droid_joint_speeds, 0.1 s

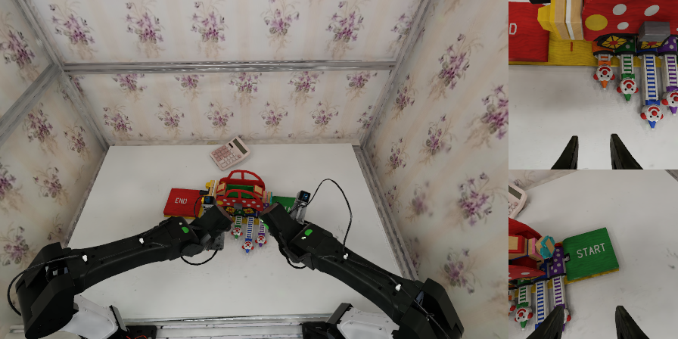R joints 42 70 48 -36 36 55, 280 -182 154, 72 -15 -67, -33 -93 -15, 50. L joints -53 89 62 -38 -22 -44, 261 59 111, 53 -9 -84, -11 -99 4, 30. Camera -126 -59 878, 65 -2 -76, -2 -100 1

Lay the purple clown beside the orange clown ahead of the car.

[-0.38, -0.21, 0.03, -0.28, -0.38, -0.20, 0.47, -0.23, 0.28, 0.12, 0.19, -0.23, -0.15, 0.68]
